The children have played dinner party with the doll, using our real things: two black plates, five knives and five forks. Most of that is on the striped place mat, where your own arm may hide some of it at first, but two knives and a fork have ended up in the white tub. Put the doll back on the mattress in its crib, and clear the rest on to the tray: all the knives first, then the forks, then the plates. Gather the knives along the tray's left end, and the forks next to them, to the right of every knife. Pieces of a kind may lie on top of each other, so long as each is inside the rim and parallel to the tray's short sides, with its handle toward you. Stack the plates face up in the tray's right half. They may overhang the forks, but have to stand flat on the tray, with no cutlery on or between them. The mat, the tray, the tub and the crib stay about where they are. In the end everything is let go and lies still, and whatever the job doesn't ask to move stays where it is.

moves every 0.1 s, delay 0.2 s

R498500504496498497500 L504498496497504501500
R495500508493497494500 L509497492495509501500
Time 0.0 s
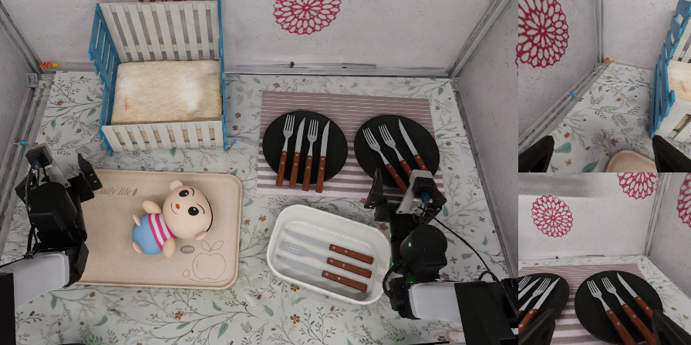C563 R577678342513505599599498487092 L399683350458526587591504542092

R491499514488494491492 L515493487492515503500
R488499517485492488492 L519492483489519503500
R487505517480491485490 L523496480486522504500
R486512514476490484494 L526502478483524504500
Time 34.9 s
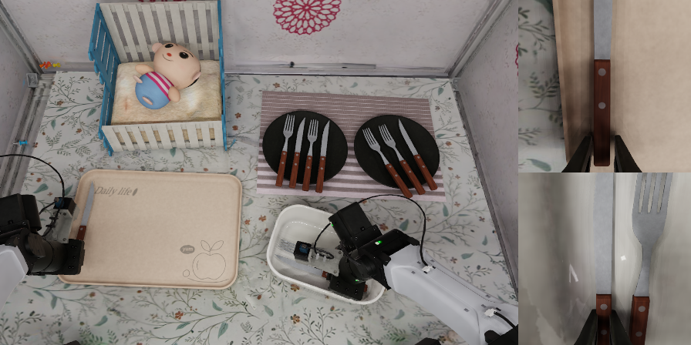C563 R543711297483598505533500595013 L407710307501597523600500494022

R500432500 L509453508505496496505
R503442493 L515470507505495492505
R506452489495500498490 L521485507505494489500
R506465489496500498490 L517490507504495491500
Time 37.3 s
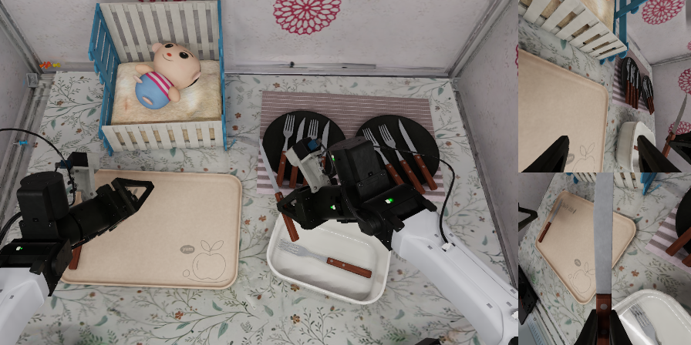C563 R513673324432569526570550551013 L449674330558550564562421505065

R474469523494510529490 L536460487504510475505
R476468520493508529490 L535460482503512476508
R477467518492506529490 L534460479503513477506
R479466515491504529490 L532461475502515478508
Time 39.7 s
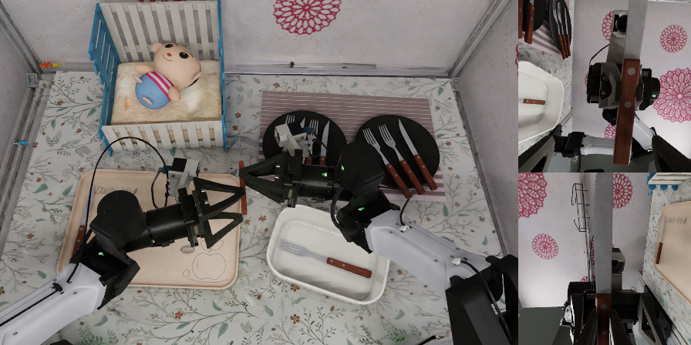C563 R495651328401502512502600499013 L496655315595507529505400506091

L503481505507498496500
L503482504507498497500
L503482504506498497500
L503483504506499497500
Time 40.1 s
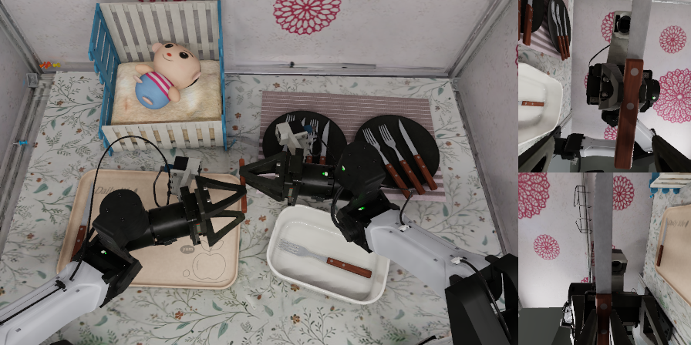C563 R495651329401501513501600500013 L497654316595506530505400506091

L502485504506499497500
L501490502504499498500
L500496501
hold
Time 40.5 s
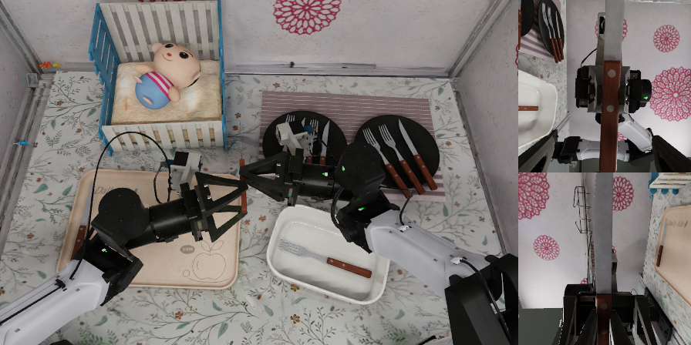C563 R495651329401501513501600500013 L498651317595503531502400502091

hold
hold
L500500500500500500460
L500500500500500500460
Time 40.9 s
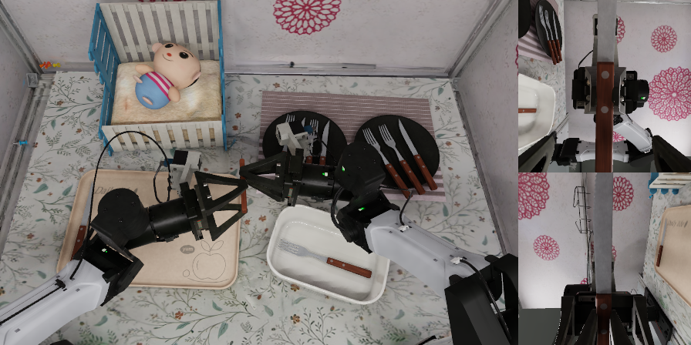C563 R495651329401501513501600500013 L498650317595502531502400501091

L500500500500500500460
L500500500500500500460
L500500500500500500460
L500500500500500500477
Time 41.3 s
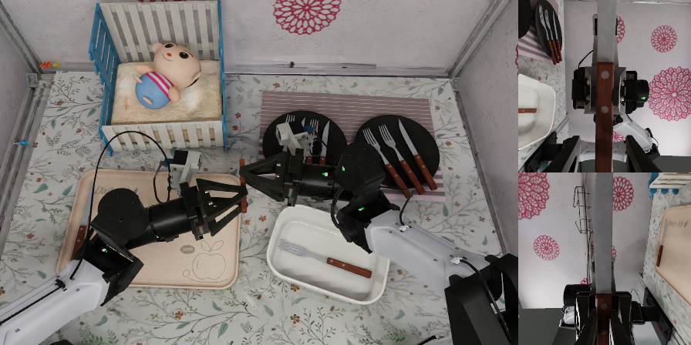C563 R495651329401501513501600500013 L498650317595502531502400501033

L500501500500500500487
L500501500500500500487
L500500500500500500487
R500500500500499500521
R500500500500499500521
R500500500500499500517
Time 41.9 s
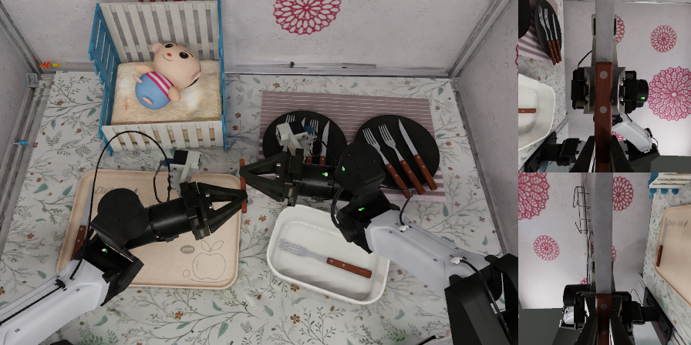C563 R495651329401501513501600500014 L498650317595502531502400500014

hold
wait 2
R513500500500500499500 L488501496
R527501500 L475501493500499501490
R529506513499505495500 L466506496501497505490
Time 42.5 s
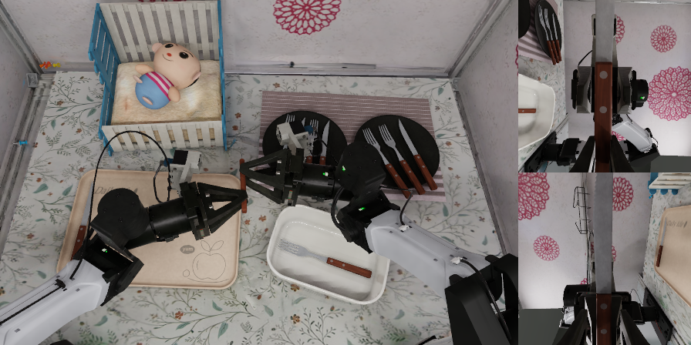C563 R496651329401501513501600500032 L498650317595502531502400500014

R522508522499509492500 L462512500502495509490
R511507523500508491500 L471518502501496510490
R504508530500510490500 L477527506499495513490
R502512538500512488500 L480532510498493514490
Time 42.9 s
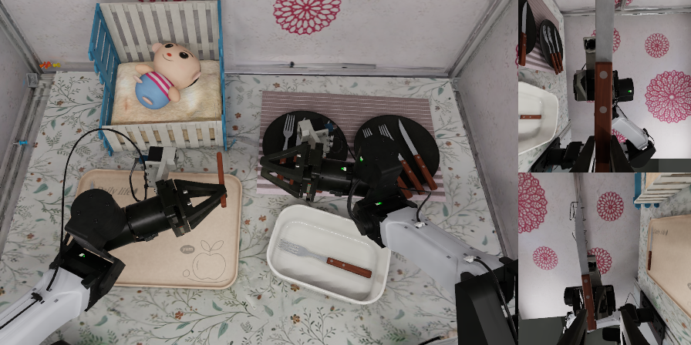C563 R504655335402506520505600495032 L488647319592502538504400495014

R502519541499514487500 L481529511499493514490
R505527543497515483500 L477526515501491516490
R508531542496515481500 L473523518502489517490
R508526535497512483500 L477517516502490515490
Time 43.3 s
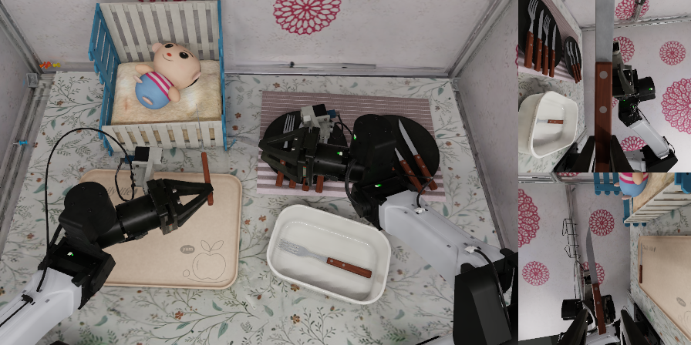C563 R505656344405516529514599494032 L482655323589513544517402496014

R511529534497512480500 L473519515502490517490
R513534533497512477500 L469522515502490519490
R511527525498509481500 L475517511501492516490
R514530522497508479500 L472519510501493518490
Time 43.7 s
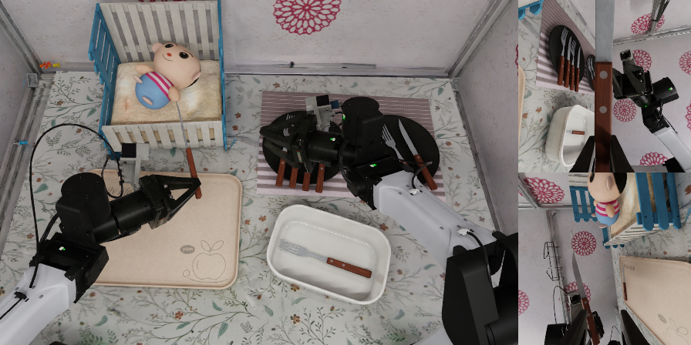C563 R506662354412529538527596488032 L476659328582523552530405495014

R517534521496507476500 L469522508500493520490
R521536522495507472500 L461525508499492524490
R524538519494506470500 L458528506498492526490
R528539512493504469500 L457529501496494527490
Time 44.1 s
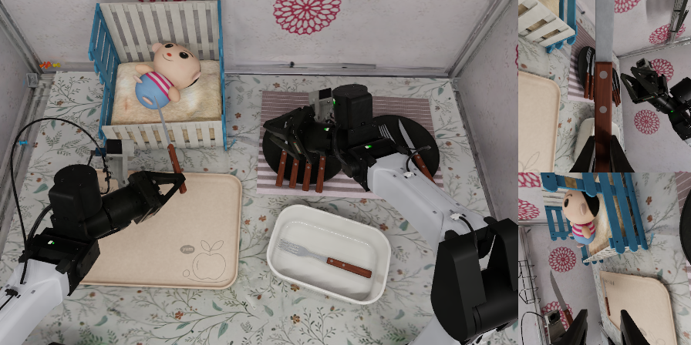C563 R510670363425548544545587481032 L466665333570537561549413496014

R531539508492503468500 L456530497494495527490
R533537503491501468500 L455530492492497528490
R534535499491499468500 L455530488491499528490
R536533495490497468496 L456530483489500527490
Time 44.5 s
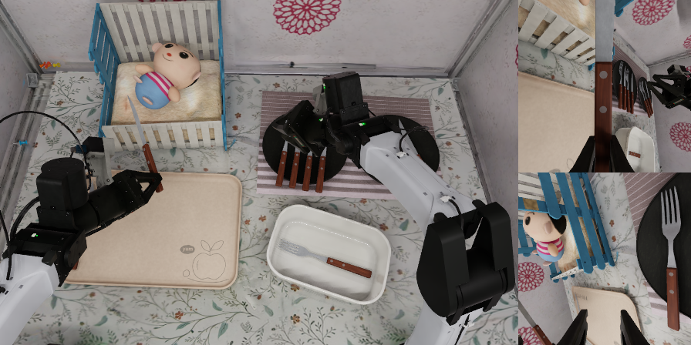C563 R516678369442568544565572475032 L454671335554553566569428501014

R537531491489495468500 L457530479488502527490
R537527488488494468500 L458529474486503526490
R538525485487493468500 L458527471485504526490
R538521482487492469500 L459524466483506525490
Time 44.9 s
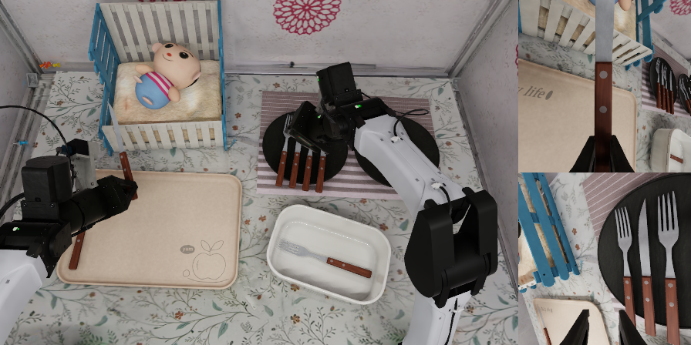C563 R524685370462584538582550472029 L440677333537568563586449506014

R539519480486491469500 L461522463482507524490
R537516479486491472500 L463520459480509522490
R534514480487491474500 L465518455479510521490
R529512482488493479500 L466516452477511519490
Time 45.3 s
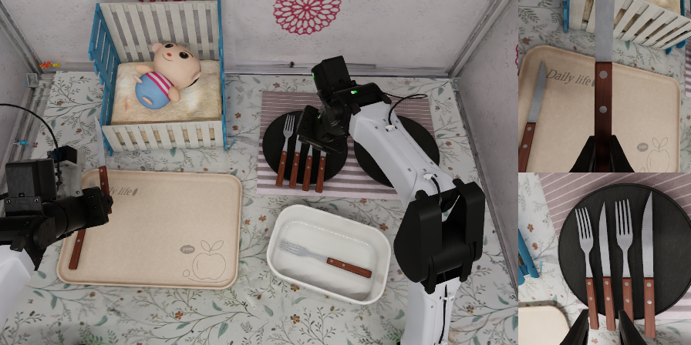C563 R533689368483595528593524474029 L428682327520582554596472507014

R524510484490494482500 L468514449477511518490
R517508488492496487500 L474518453478510515490
R513506490494497491500 L479523456480509513490
R509505493496497493500 L488531467485506508490
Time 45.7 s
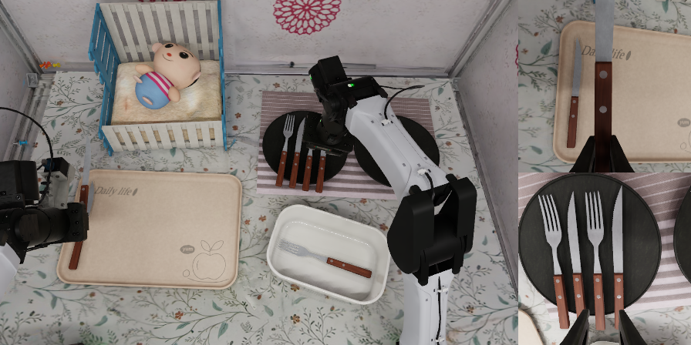C563 R540691364498598520597507478029 L417685318506592539600493501014

R507504494496498495500 L494539474488503504490
R506504495497498495500 L498544479490501501490
R505504495497499496500 L499540486494500500490
R504504496497499496500 L499535491497499499490
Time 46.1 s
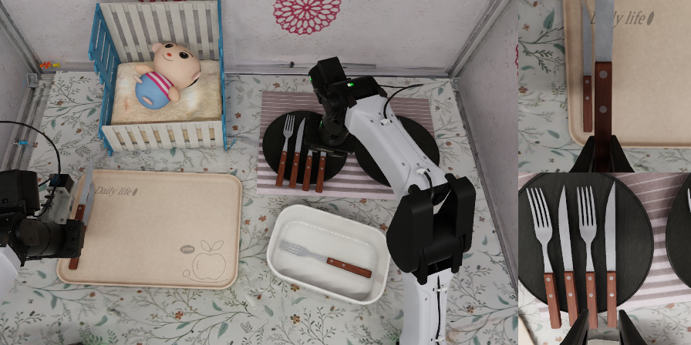C563 R541691364501598518598503480029 L413692311500596528600501494014

R502503498498499498500 L499530493
R501502499 L499524494
L500520493497499499490
L501518492497499499490
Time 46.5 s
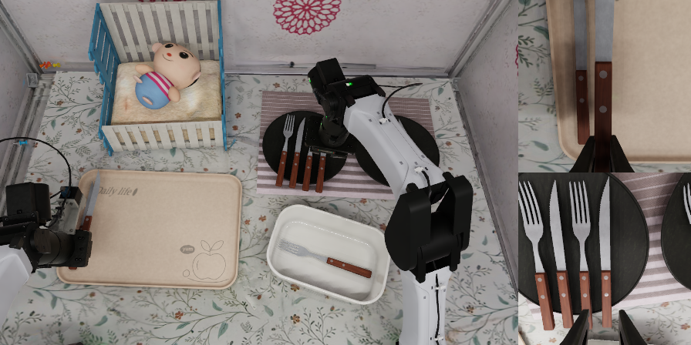C563 R542692363504599516598499480029 L413702310500596526600502493014

L501518490496499499490
L502518488496499498490
L502517487496499498490
L502517487495498498490
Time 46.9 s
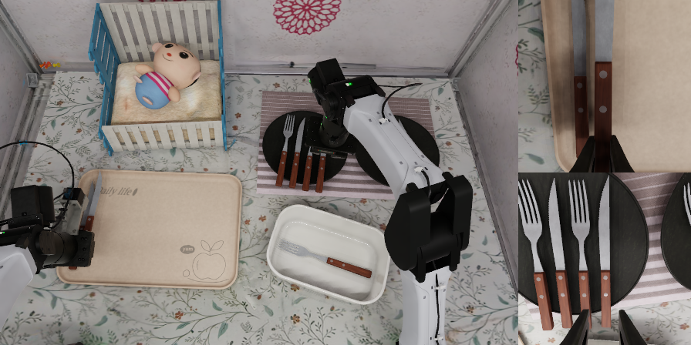C563 R542692363504599516598499481029 L413705311500596528600502493014

L502517487495498498490
L501516487495498498490
L502513486495498498490
L502510486495498498490
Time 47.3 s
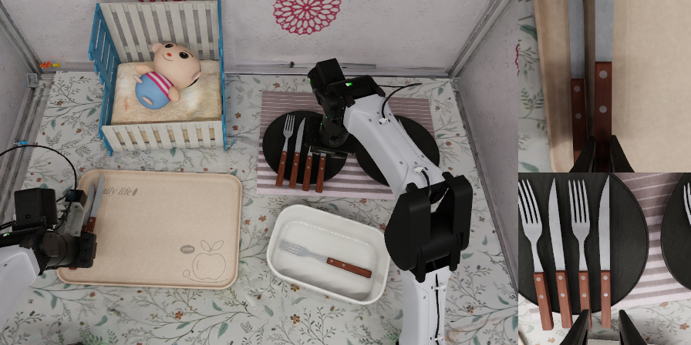C563 R542692363504599516598499481029 L413708311500596528600502493014

L502509486495498498490
L502509485494498498490
L502510484494498498490
L502508486494498498490
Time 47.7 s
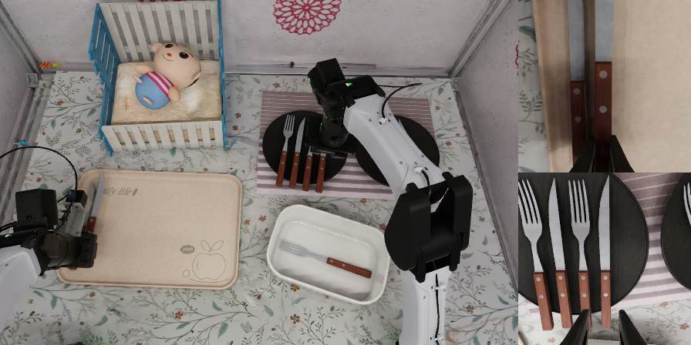C563 R542692363504599516598499481029 L413709312500596529600503493014

L502506488496499499490
L501503493497499499490
L500501496
hold
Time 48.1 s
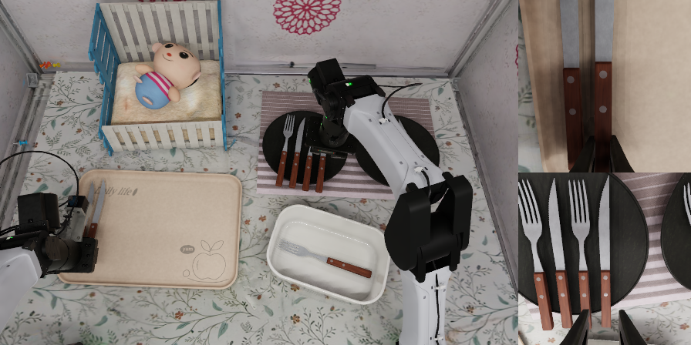C563 R542692363504599516598499481029 L413711308500597525600501493014

hold
L500498502
L500498502
L500498502
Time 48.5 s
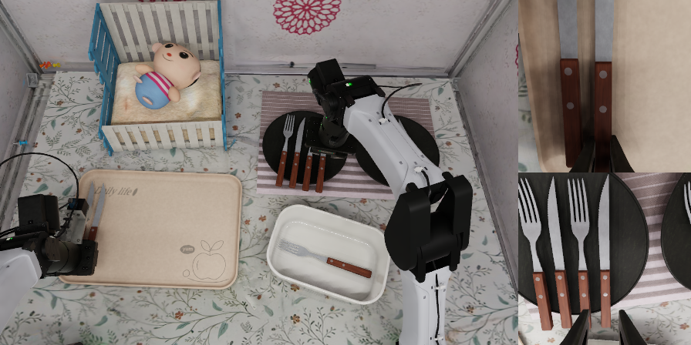C563 R542692363504599515598499481029 L413711307500597523600501494014

L500498502
L500498502
L500498502
L500498502
L500498502
L500499502
L500499502
L500499502
L500499502
L500499502
L500499502
L500499502501500500514
L500499501501500500508
L500499501501500500506
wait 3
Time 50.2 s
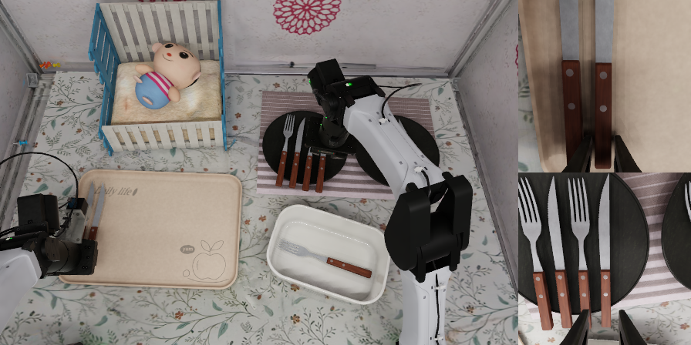C563 R542692362504599515598499481029 L413711307500597524600501494022

hold
R501514499503499499500 L500489500
R502526499506499499500 L500479499
R503529501507498498500 L500475499
R501520511510499499500 L501476496
R498509519511499500500 L502482491495500499500
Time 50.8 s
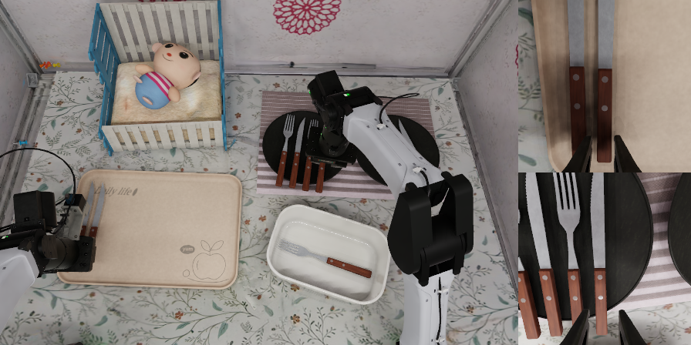C563 R544700358505599512598498481029 L413707309500596527600502495022

R498504517510499500500 L503485489494500499500
R498504514508499500500 L502487490495500499500
R500505510506499499500 L502489490496500499500
R500501508505499499500 L502492491496500499500
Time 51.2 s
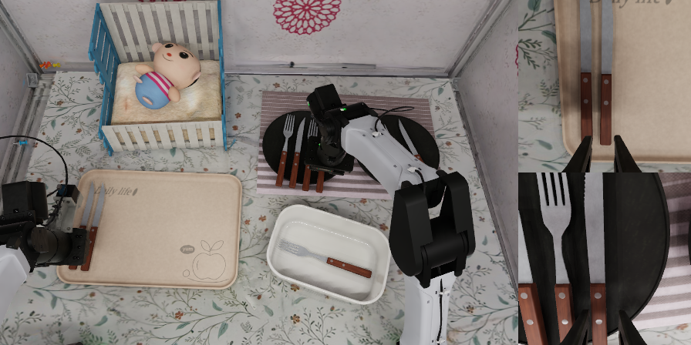C563 R544706360504599516598499481029 L412700310500596528600502495022

R500498508504499499500 L502493492496500499500
R501498506503499498500 L501493494497500499500
R501497505503499498500 L501492494
R501497505503499498500 L501492495
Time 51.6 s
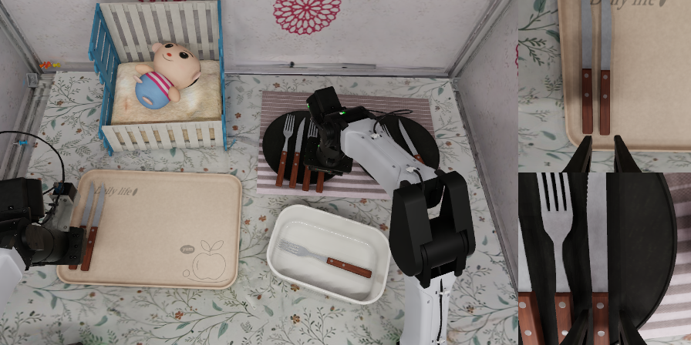C563 R543708361504598519598500481029 L413696309500596526600502495022

R501497505503499498500 L501495495
R501498504502499498500 L501498495
R500498502 L501501495
R500498501 L501501496
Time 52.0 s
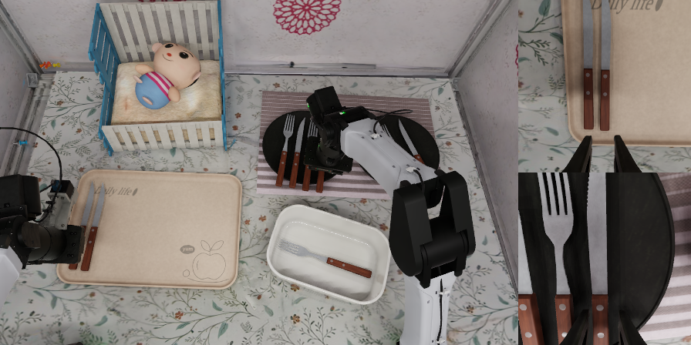C563 R543707361504598520598500481029 L413694309500596526600502495022

R499498501 L501501496
R499499501 L501500496
R499499501 L501500497
R499499501
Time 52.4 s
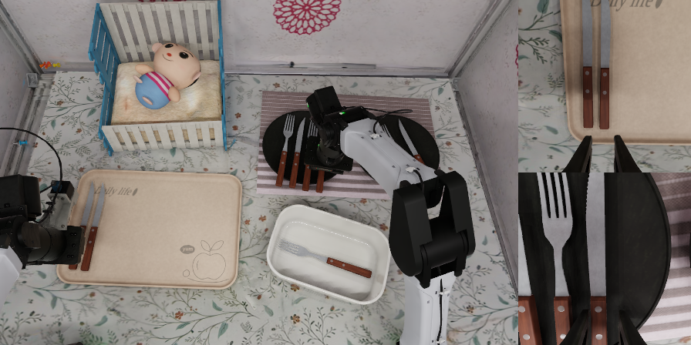C563 R544707362506598521598498482029 L413694308500597525600501495022

hold
hold
hold
hold
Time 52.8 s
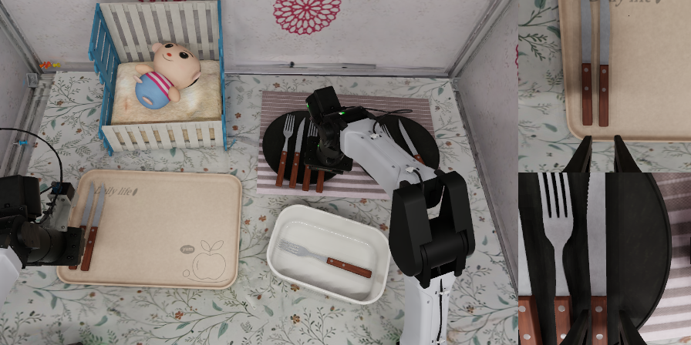C563 R544707362506598521598498482029 L413694308500597524600501495022

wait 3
R499499500500500501471
R499499500500500501471
R500500500500500501488
R500500500500500501488
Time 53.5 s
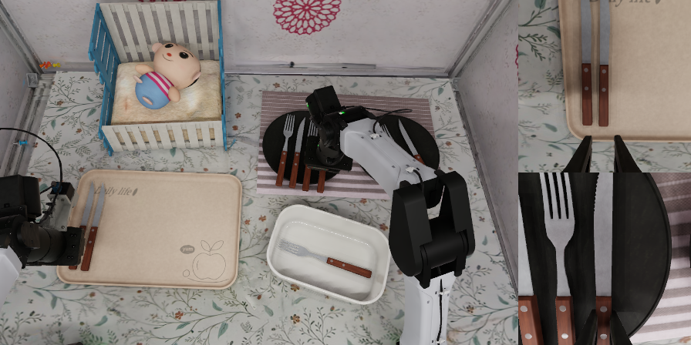C563 R544707362506598521598498482013 L413694308500597524600501495022

R500500500500500500488
R499486500 L505499506503498497500
R500471499 L511497512506496494500
R495459501502501504490 L517495519510494490507
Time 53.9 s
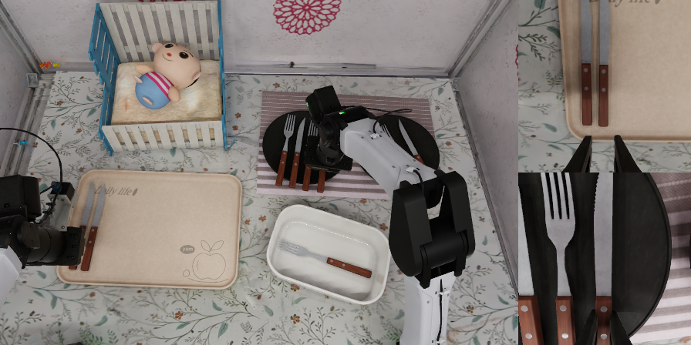C563 R544707362506598521598498482013 L413694308500597524600501495022

R491453500503502507490 L521493524512492487507
R490462497502502507490 L519495522511493488500
R483476498503504512490 L523495523512492486506
R475490500504506516490 L527495525513491484506
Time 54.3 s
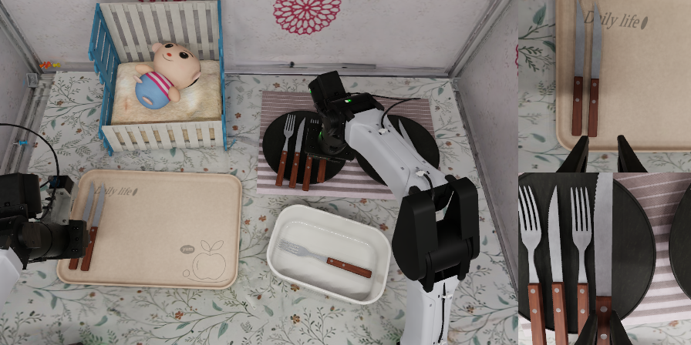C563 R542695364502597526598503482013 L417692313507594533600492500028

R468496502506507521490 L533493526514490480508
R464497505508507524490 L535490527514490478505
R463492507509507526490 L535487526514491476508
R461486509510507527490 L536484525514492475506
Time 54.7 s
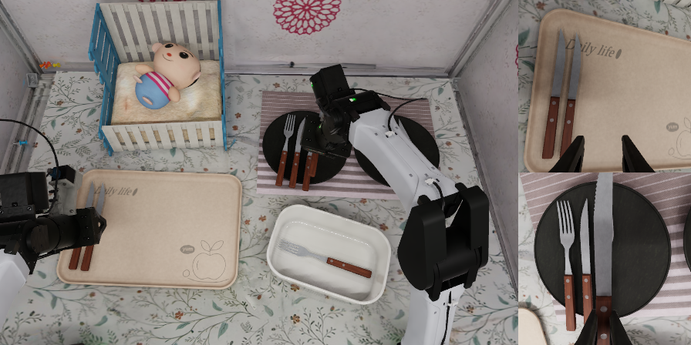C563 R536690364490595531596517478013 L424689320517588545597477507037

R460481509511506528490 L538481522513494474509
R460479508511505529490 L539479519512495473506
R460477505510503530490 L540476516511497472509
R461475504509502530490 L540475513510499471506
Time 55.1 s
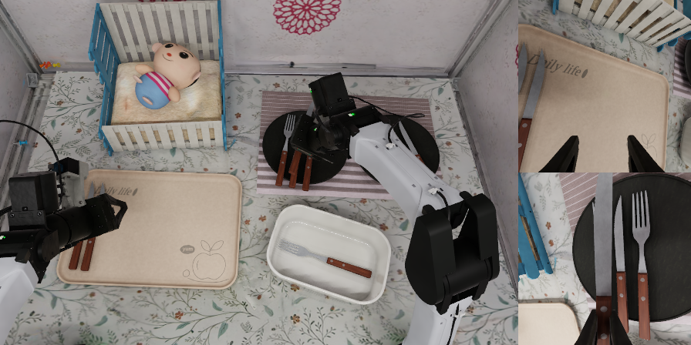C563 R526688365471587540588540475013 L434684326532576557589455510048

R462472500509501530490 L540473509508501471508
R462469497508499530490 L541472506507502471506
R464466492508497531490 L541470501506504471509
R465463490508496531490 L541469497505506471506
